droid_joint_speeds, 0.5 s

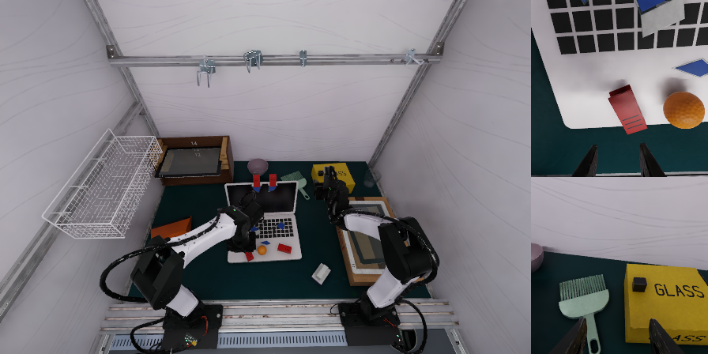R joints 16 97 49 31 12 2, 479 -199 166, 95 6 -29, 8 -100 5, 51. L joints -40 89 62 -62 0 -41, 208 133 78, 2 -2 -100, -3 -100 2, 36. Camera -134 52 890, 66 0 -75, -1 -100 0

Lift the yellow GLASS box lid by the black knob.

[-0.23, 0.51, 0.50, -0.07, -0.08, -0.02, 0.44, -0.10, 0.12, 0.08, -0.02, 0.00, -0.58, 0.58]
